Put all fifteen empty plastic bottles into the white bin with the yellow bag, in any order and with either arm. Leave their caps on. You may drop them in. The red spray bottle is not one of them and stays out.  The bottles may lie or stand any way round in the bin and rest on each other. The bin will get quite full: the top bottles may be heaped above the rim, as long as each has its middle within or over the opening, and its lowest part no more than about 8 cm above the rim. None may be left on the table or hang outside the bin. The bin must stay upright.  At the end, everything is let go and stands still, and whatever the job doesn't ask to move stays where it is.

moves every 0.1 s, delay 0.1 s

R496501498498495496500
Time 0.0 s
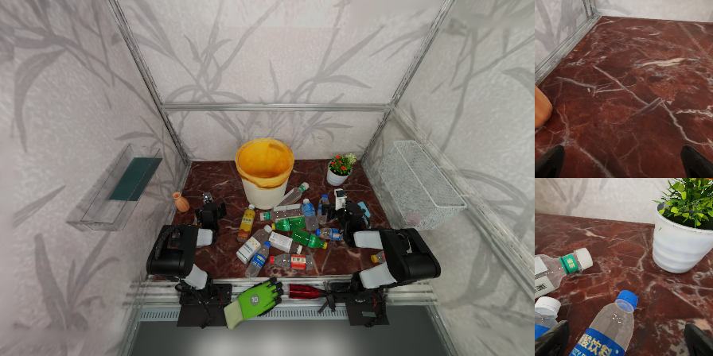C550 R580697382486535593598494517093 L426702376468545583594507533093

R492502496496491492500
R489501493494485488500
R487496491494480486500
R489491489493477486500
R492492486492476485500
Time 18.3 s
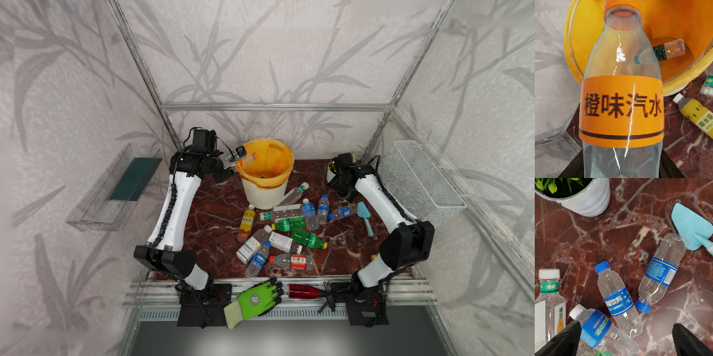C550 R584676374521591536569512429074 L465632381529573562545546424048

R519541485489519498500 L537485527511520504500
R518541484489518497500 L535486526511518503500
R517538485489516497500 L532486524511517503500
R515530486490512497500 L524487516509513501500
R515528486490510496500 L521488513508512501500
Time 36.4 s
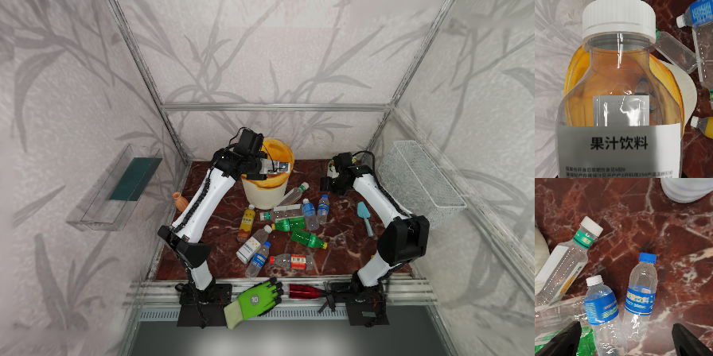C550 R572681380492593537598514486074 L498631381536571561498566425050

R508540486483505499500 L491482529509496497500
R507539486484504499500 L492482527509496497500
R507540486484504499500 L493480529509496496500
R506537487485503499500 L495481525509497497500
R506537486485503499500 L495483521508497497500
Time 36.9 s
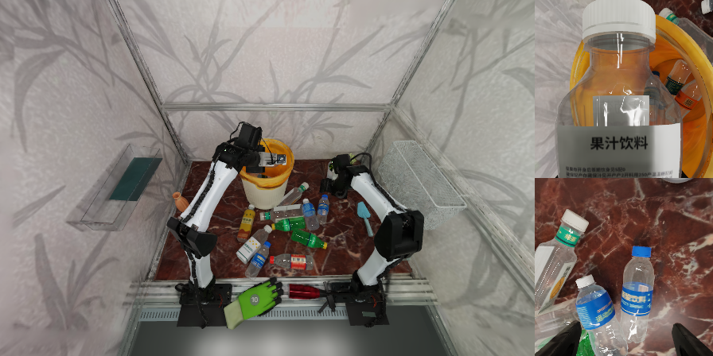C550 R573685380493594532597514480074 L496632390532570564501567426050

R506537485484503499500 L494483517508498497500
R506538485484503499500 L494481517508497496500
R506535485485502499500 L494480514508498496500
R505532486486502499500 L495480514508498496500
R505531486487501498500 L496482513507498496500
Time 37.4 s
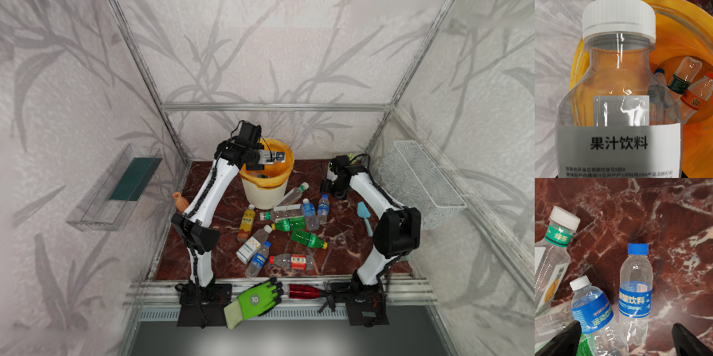C550 R574687380493595529596514476074 L495634393531570564503567426050

R505532485486501498500 L496483514507498496500
R505532485486501498500 L496484515507498496500
R505531486486501498500 L496482512507498496500
R505530486487501498500 L497480510508499496500
R505528486488500498500 L497478508508499496500
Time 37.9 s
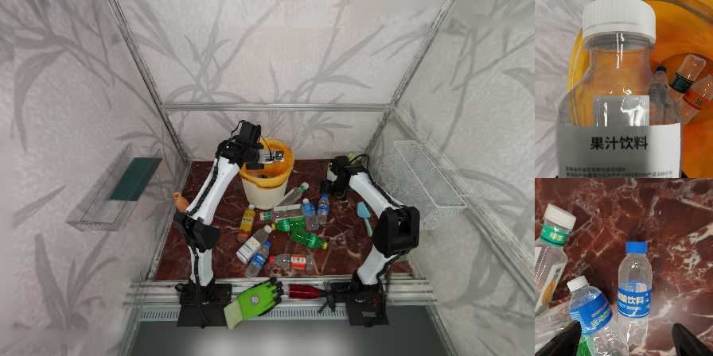C550 R574689379493596527596514474074 L494635396530571564503566425050

R505527487488500498500 L497478508508499496500
R505527487488500498500 L497478507507499496500
R504524487489500498500 L497479507507499496500
R502516489493500499500 L498481506507499497500
R501507493497499500500 L500488503504500498500
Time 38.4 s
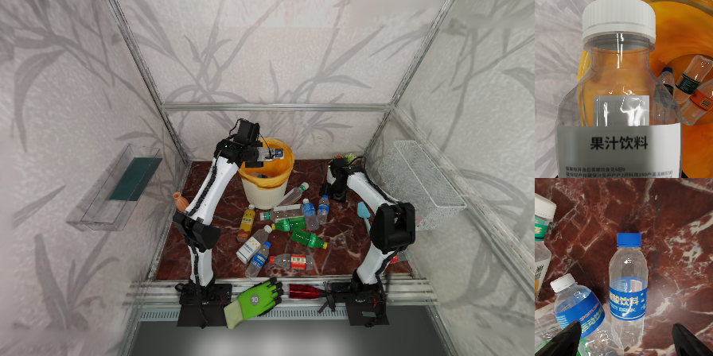C550 R575695376495598518596510472074 L493632398531567568506570428050

R500501498 L500492500503501499500
L500494499
L500496498
L499497497
L499498497
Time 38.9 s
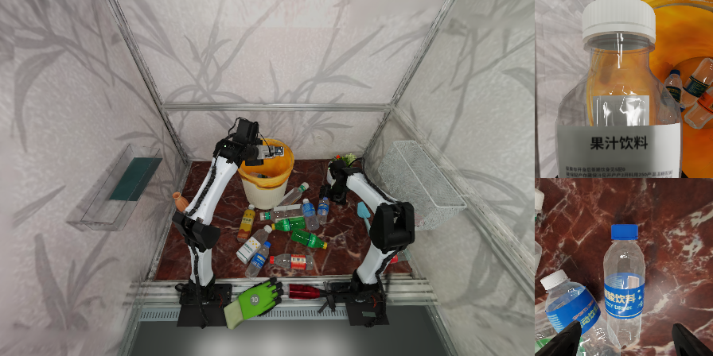C550 R575696376495598517596510472074 L494630398531565569506571430050

L499498497
L499498497
L498498497
L499499497
L499500498
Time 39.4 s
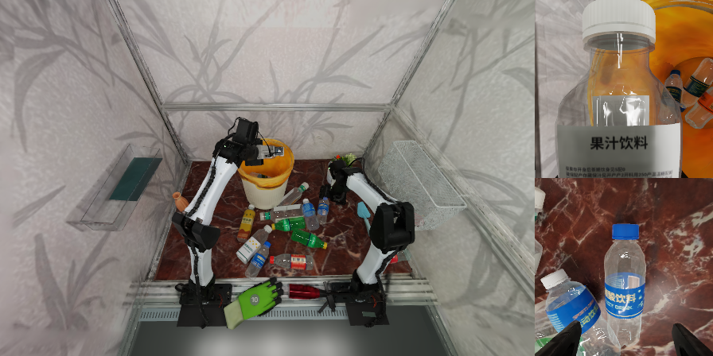C550 R575696376495598517596510473074 L494630398532565569506572430050

hold
L500502501
L500502501
L500502501
L500502500
L500502501
L500502500
L500502500
L500502500
R499505503500501500500 L500502500499500500538
R498512505500502500500 L500502500499500500538
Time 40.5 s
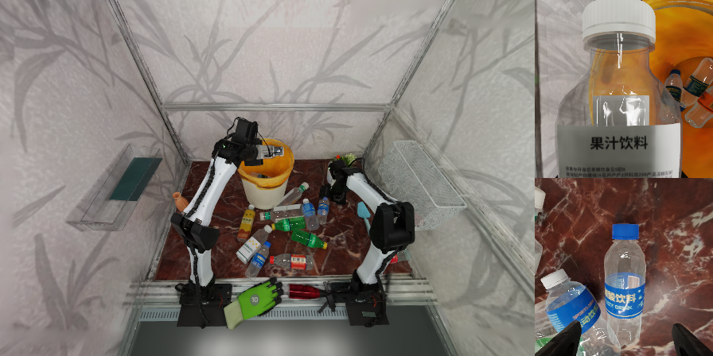C550 R575696376495598517596510473074 L493629397532565569506572431065

R498523507 L500502500499499500522
R498534507
R497542507
R497546508
R497542509 L501499498499500499500
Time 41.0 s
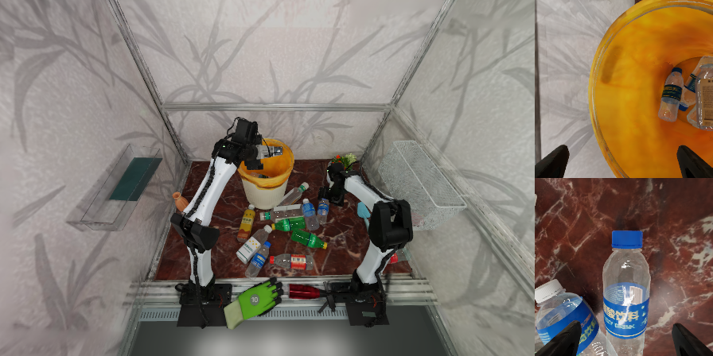C550 R575704378495598518596510473074 L493629397532565569506572430087

R497537509 L502496495
R497531508500502499495 L504494490499500497500
R497527506500502499495 L506493485499501497500
R498521503499502499492 L506493480498502496500
R499517501498502499492 L508492473497503496500
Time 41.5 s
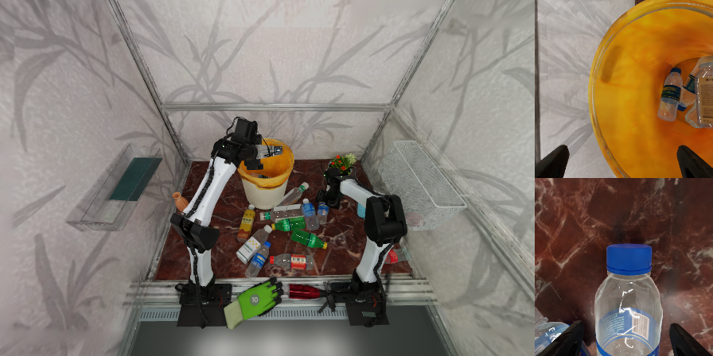C550 R574713380494598519595511472067 L493629396532565569507571430087

R499513499498501499492 L509492467497503496500
R499513498497501499492 L510494465496503496500
R499513497497501499492 L510499464495504496500
R499513496497501499492 L510501465494504496500
R500512496497501499492 L510506465493504496500
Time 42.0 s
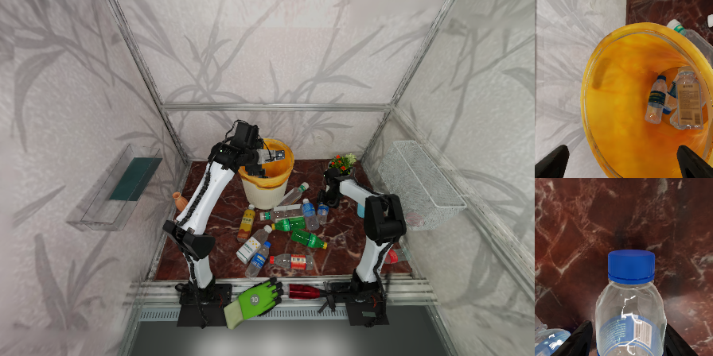C550 R574714381494598519595511472052 L496627385537566565507567427087

R501508497498501499492 L512507464492504497500
R501503499499501499492 L512509463492504497500
R500502500500500499492 L512510464492504497500
R500494499499500499492 L510513464491504498500
R500485499499500499495 L509513465491504498500
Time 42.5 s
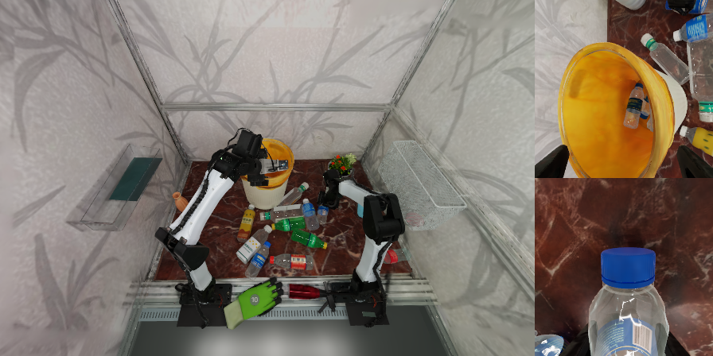C550 R574715380495598518595511471046 L500631373542571557505561421087

R501471498500500499506 L510514465491504498500
R500458498 L509516465490504498500
R499447500502498499500 L509516465490504499500
R498439500504496499500 L509516466490503499500
R496434499507493498500 L509517467490503499500
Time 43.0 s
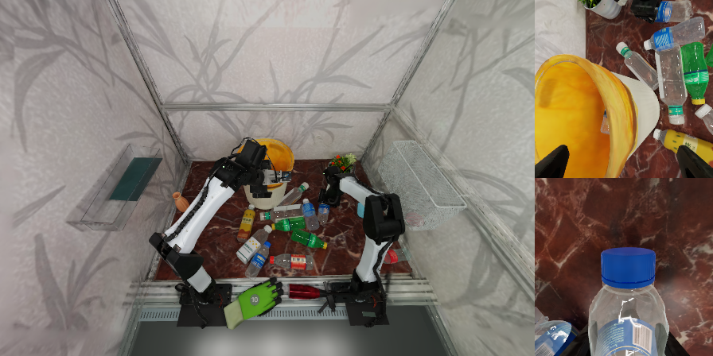C550 R575707380495599516595509470046 L504636362545576547502552415087

R494433496508490497500 L508519467490503499500
R492435495509486495500 L507519468490503500500
R492436496510484494500 L507518469490503500500
R491437497512482493500 L508518470491503500495
R491437498514480492500 L507520470490503500495
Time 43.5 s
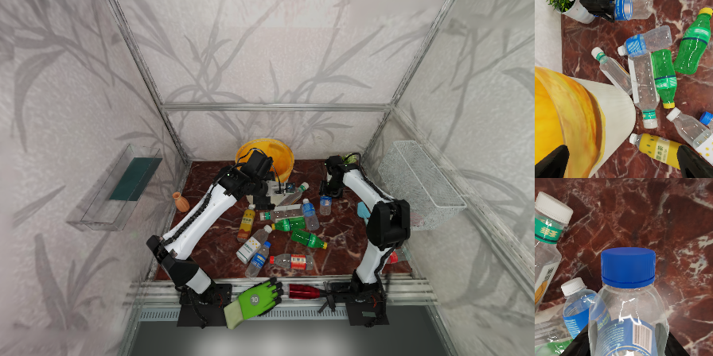C550 R571690381497597523598507483046 L507643353546580537499543410086

R489437499515479491500 L506520470490503500495
R488436501517478491500 L506519472491503500500
R486436503518478490500 L506519472491502500500
R486436503519478489500 L507519473491502500500
R484436504520478489500 L507519474491502500500
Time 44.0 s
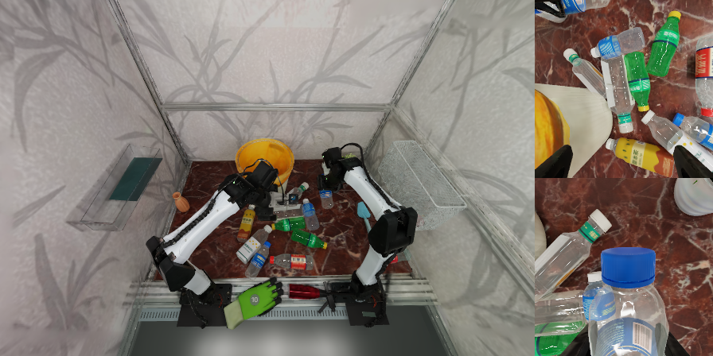C550 R565672384498592539599497512046 L510652342545585526495531405081

R483436504521478489500 L507520475492502500500
R482436505522478488500 L507520476492502500500
R481435507523479488500 L507520476492502499500
R479434510524479489500 L507519478493501499500
R477432512526480489500 L507520478493501499500
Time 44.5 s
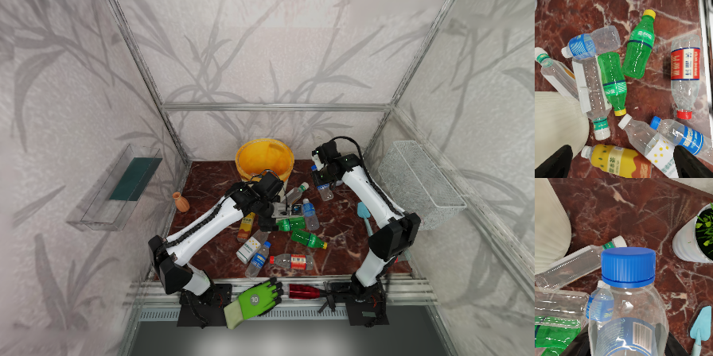C550 R557660386498585552592482534046 L512660336544588517494522403081

R475433513527480489500 L507520478493501500500
R472433513527481489500 L507520479492501500500
R471434514527481489500 L506521479492501500500
R470434515528482489500 L506522480492501500500
R468440516527483488500 L505524480492501501500
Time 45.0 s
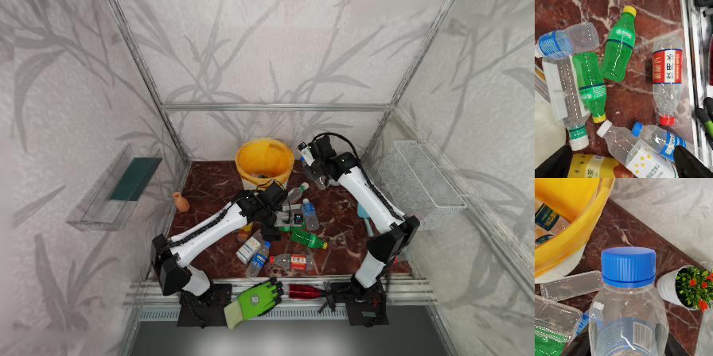C550 R546645390493572569577460550046 L514668329542590509493514401081

R466445517526483487500 L506523480493501501500
R463448518525483487500 L505524481493501501500
R462449517525484487500 L505525482492501502500
R461449516525484487500 L504525483492500502500
R460449515525484487500 L505526484492500502500
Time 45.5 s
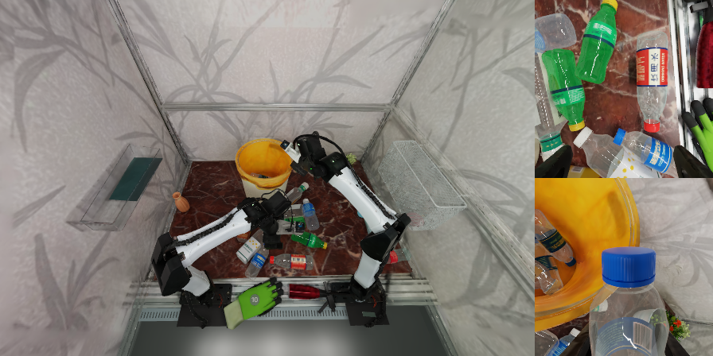C550 R531636396487559580555437555046 L515675324541591503493507400081

R460450515525485488500 L504530483492500503500
R459452515525486489500 L504531484492500504500
R458456514523487491500 L503530485492500505500
R457458514522487493500 L503529486492500504500
R457461513521488496500 L502528487492500504500
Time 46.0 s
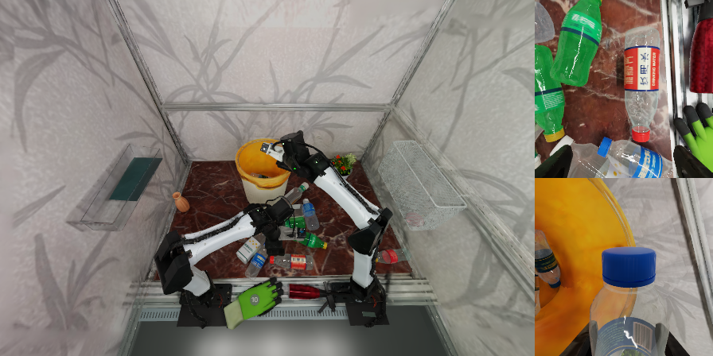C550 R513631402479547586531420552046 L517683320539592498494500400081

R459465512519489498500 L501527487493500504500
R471465508516492501500 L500522488494501504500
R474467506514493503500 L500520489495501504500
R478468505513494504500 L499518489495501504500
R477468504513494505500 L498519489495501504500
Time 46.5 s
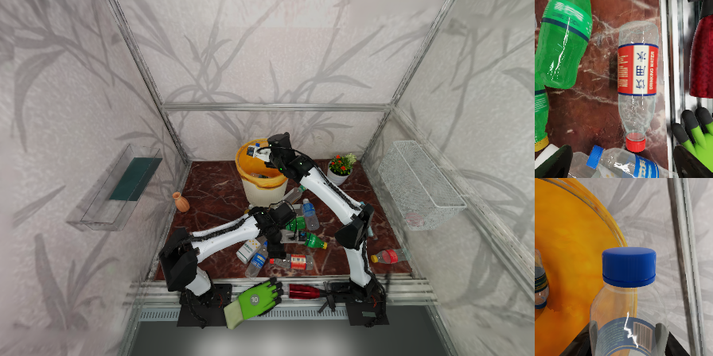C550 R501632406473541587519414547046 L518688319537593495495496400081

R481470502511495506500 L497518489495501504500
R484471501510495506500 L497518489495501504500
R486470501510495507500 L497517489495501504500
R487468501510495508500 L497518489494501504500
R488468500510495508500 L497516490495501504500
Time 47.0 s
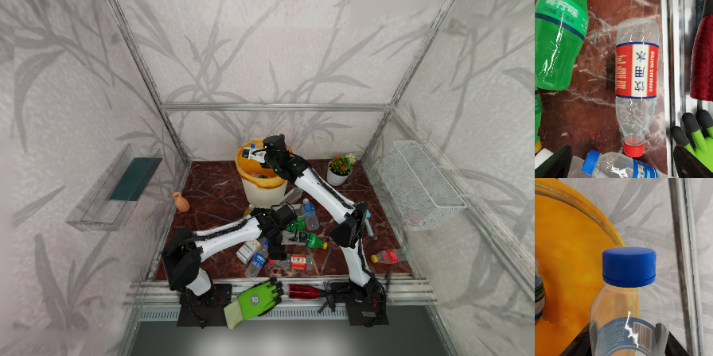C550 R497634408470539587517412545046 L518691318536593494496495400081

R489472500508495507500 L496515490495501504500
R488476500507496506500 L496514490496501503500
R488480501507496506500 L496515489495502504500
R488480501507496506500 L496515489495502504500
R490474499508496507500 L496513490496502504500
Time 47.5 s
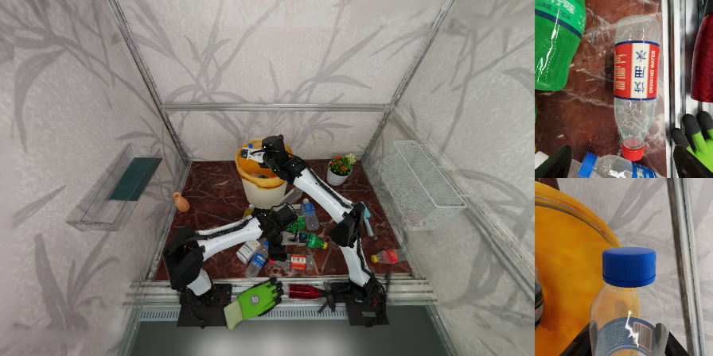C550 R494635409468538587517412545046 L518692318535593493497493400081

R492473498507497506500 L496512490496502503500
R493474498507497506500 L496511490496502503500
R494475498507497505500 L495511490496502503500
R494475497507497505500 L495511490496502503500
R494475497507497506500 L496510492497501503500
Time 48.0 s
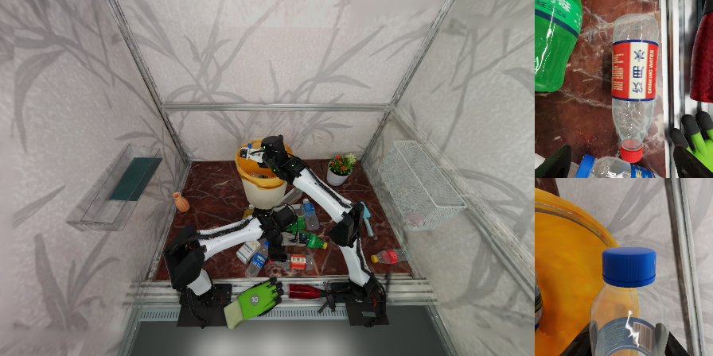C550 R493634409467537587517412544046 L518694317535593491496492400081

R495477497506498505500 L497506495498501502500
R497481497504499504500 L498503497
R500485497503499503500
R502487498502500502500
R503488499
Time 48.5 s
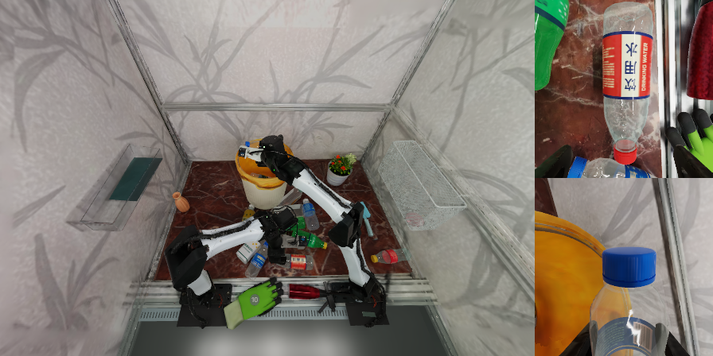C550 R491631409464532587519411541046 L517696316533594489495490401081

R504489498
R503490498
R503492499
R503495499
R503498499
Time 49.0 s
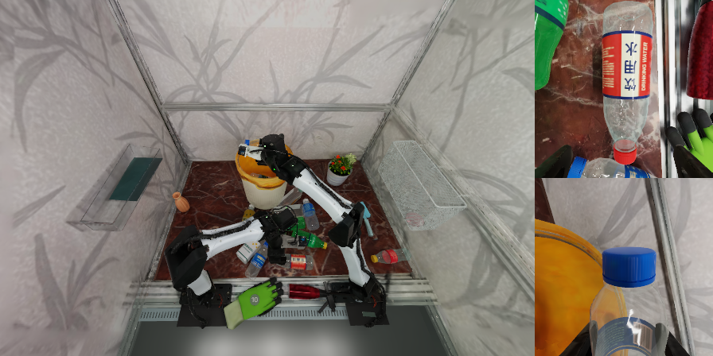C550 R491628409463530588521410539046 L517696316533594489495490401081

R503502499
R502502499
R502502499
R502501499
hold
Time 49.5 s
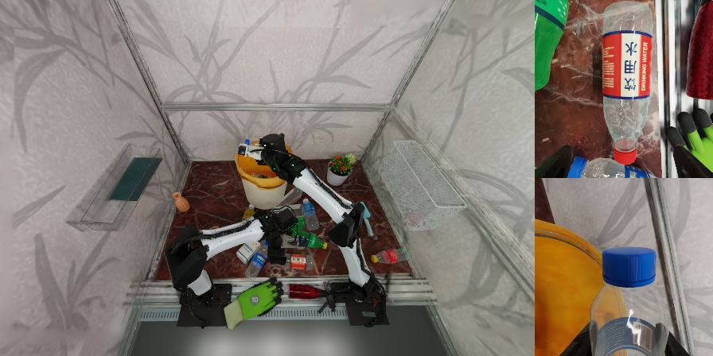C550 R491629409463531588520411540046 L517696316533594489495490401081

hold
hold
hold
hold
R500502501
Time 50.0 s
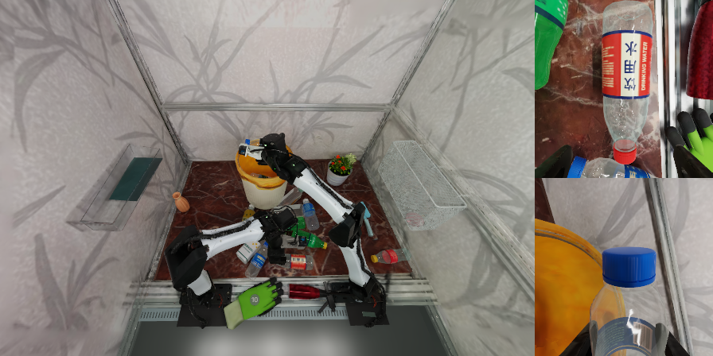C550 R492628408463531588520410540046 L517696315533594489496490401081

R500502501
R500502501500500500538 L503505499
R500502501500500500538 L506511497501502500500
R500502501500500500522 L511521496
R500502501 L515528498
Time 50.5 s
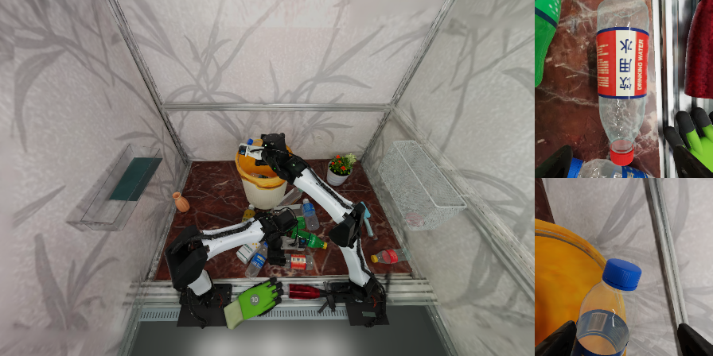C550 R492628408463531588520410540083 L517698313532594488493489401081

R500503501 L517533500
R499503501 L518533502
R505499499499501501500 L519529504503499497500
R511493497499502502500 L518525505503499497500
R519491492498503503500 L516520506503499497495
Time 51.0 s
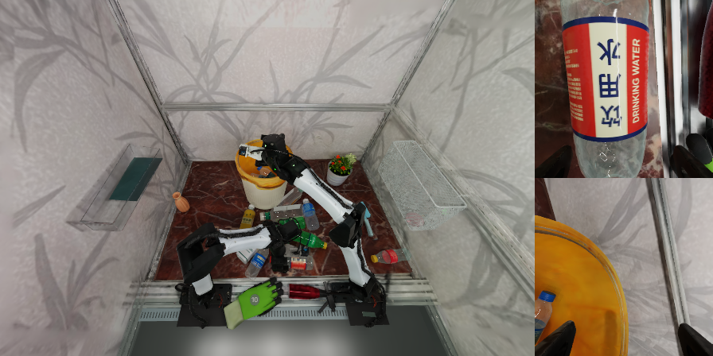C550 R492629408464532588520411541084 L521711311530594485492487401081

R525489487497503504500 L514516506503498497495
R532491483496505505500 L511510506503498498492
R536493483495506506500 L508506506503498498492
R539498483494507506500 L506504506503498499492
R540502483493508506500 L505503506502499499492
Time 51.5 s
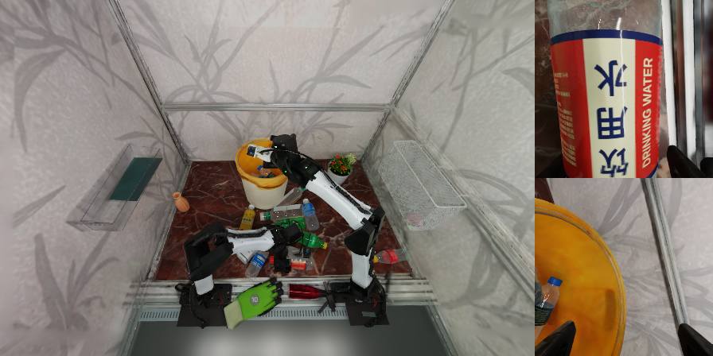C550 R504624399465533588526414543084 L523714311532594487492489401068

R539507482492509507500 L504503506502499500492
R539510481491509507500 L503503505502499500492
R540514480490510507500 L503502505502499500492
R540517480490511507500 L503500504502499499492
R540519480490512507500 L503500503501499499492
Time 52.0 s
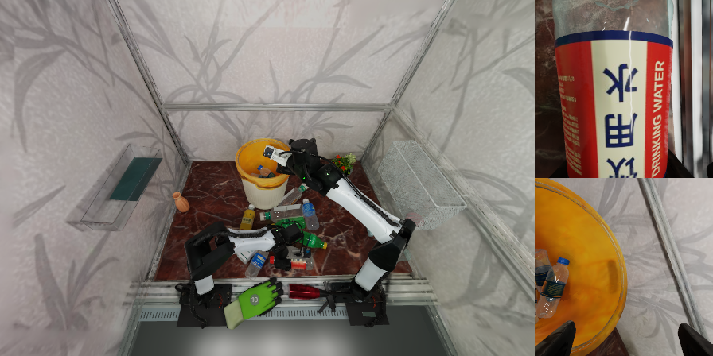C550 R519623389470536588538420546084 L524715312532594488493490401054

R539521480489512507500 L502500502500500499492
R539522480489512507500 L500491501500500500492
R540523480489513508500 L499483501500500500492
R540525479489514508500 L498469501500499500495
R539526480489514508500 L497457502500499499506
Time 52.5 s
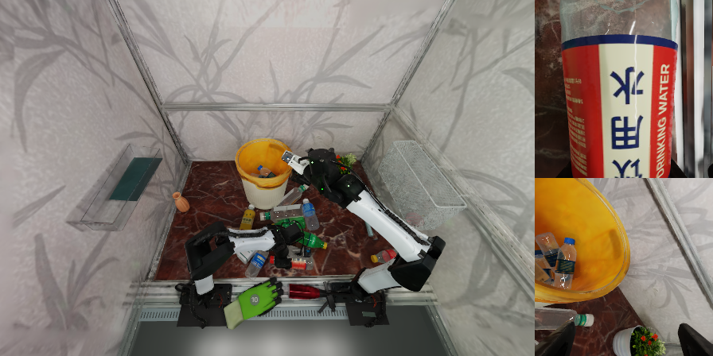C550 R534627379476541588553430547084 L524713312531594488493490401050

R539527480489515508500 L495447506501498498500
R539529480489515509500 L492443509501497497500
R538530480489516509500 L488445514501496497500
R538530480489516509500 L484449517501495498500
R538530481490517509500 L483452518502495498500
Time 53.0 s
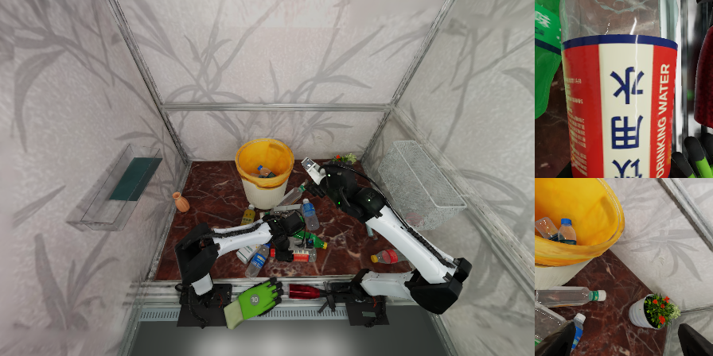C550 R549632369484545588570442543084 L524696317535593492498492400050

R539532481490518509500 L483452518503496497500
R539533480490519509496 L483452519505497495500
R539533480490519509500 L483451521506497494500
R538533481490520509500 L484451522507498494500
R539534481491520509500 L485451523508498493500
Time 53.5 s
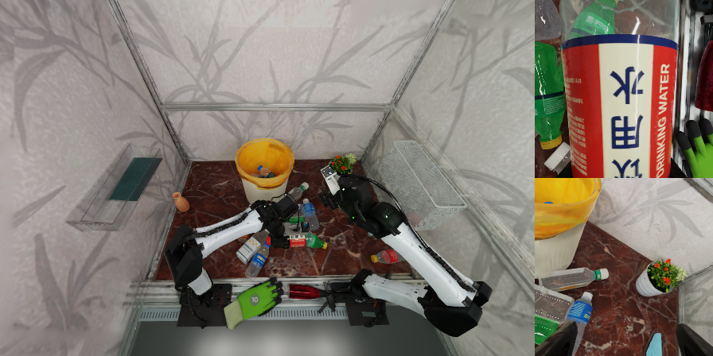C550 R563639359493549587585457530081 L519681326540592499505497400050

R538535481491521509500 L485452523509498493500
R539536480491521509500 L484452523510498493500
R538535481492522509500 L484451523511499493500
R539536481492523509500 L484451524512499492500
R538536481492524509500 L484451524513499492500
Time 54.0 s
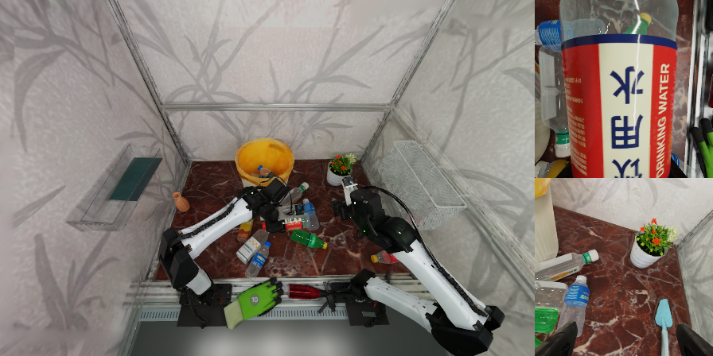C550 R577648351505552585596474510081 L515667337546588510511506401050

R539536480493525509500 L484451524513499492500
R538537480493526509500 L486450525514499492500
R539537479494526509500 L486450525515499492500
R538537479494527508500 L486451525516499493500
R538537479495527508500 L486451525516499493500
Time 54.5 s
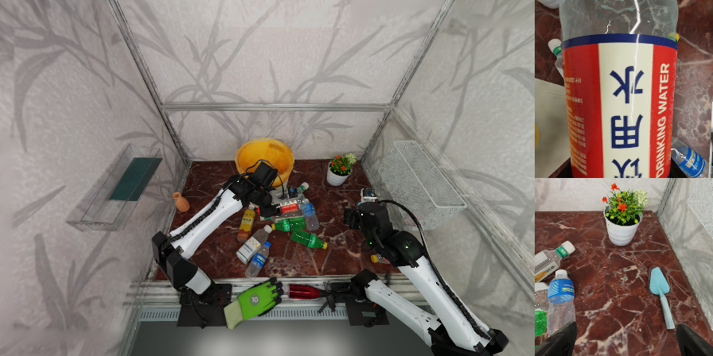C550 R591658342520555581598491482081 L511653349552582524516518403050

R536537478495527507500 L486451527517499493500
R536537477496528507500 L486452528517499494500
R535536477496528507500 L487455530517499494500
R534536477496529507500 L488456532517499495500
R533534476496529506500 L490461535516498496500
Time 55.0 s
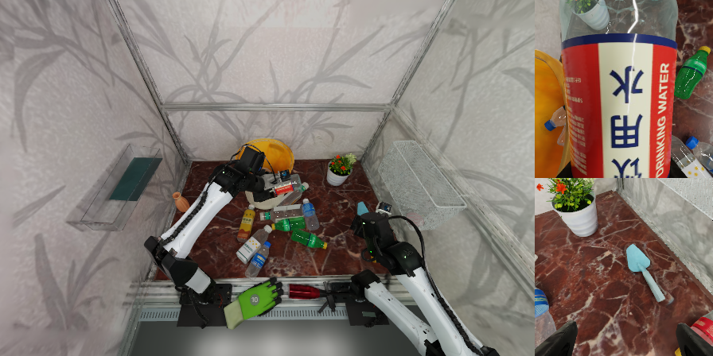C550 R603670335537558573587505451081 L505637360556573540522534408050

R531533476497528506500 L491462537516498496500
R531533475497528505500 L491465540515498496500
R530532475497529505500 L491465542516497495500
R528531475496528504500 L492468545515497495500
R527530475496528504500 L493472545515498495500
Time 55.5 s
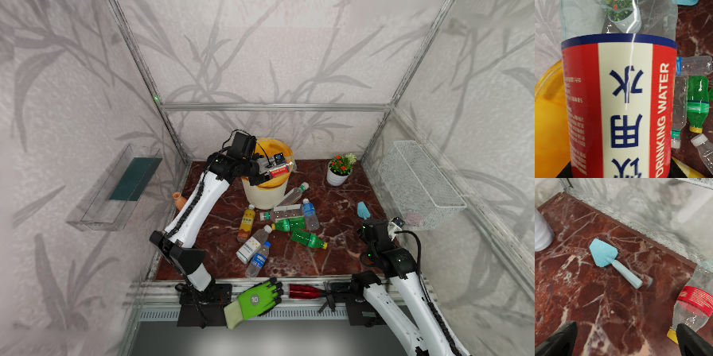C550 R612680328552561560565517426081 L501630375554566552528544415050

R526529474495527503500 L493475547514498495500
R525528474495527503500 L493477547513499494500
R522527475494525502500 L494479547512500494500
R520526477492523502500 L495481545512500494500
R515520482491516501500 L498481531510501494500
